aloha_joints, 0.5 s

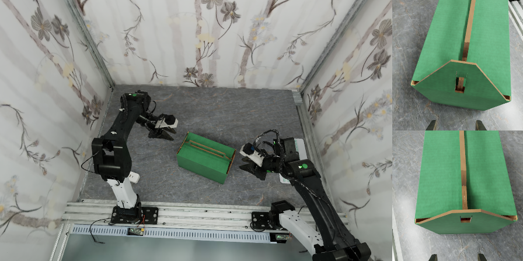R joints 15 52 48 -53 -38 -40, 185 -147 191, 25 71 -66, 92 -38 -5, 32. L joints -5 106 94 -86 51 102, 305 154 191, -17 -76 -63, -98 22 0, 32. Camera -122 33 974, 50 2 -86, 4 -100 0
[-0.087, 1.844, 1.636, -1.505, 0.892, 1.788, 0.34, 0.257, 0.902, 0.838, -0.923, -0.666, -0.699, 0.34]

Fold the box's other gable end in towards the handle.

[-0.087, 1.844, 1.636, -1.505, 0.892, 1.788, 0.34, 0.378, 0.970, 0.785, -0.669, -0.609, -0.580, 0.34]
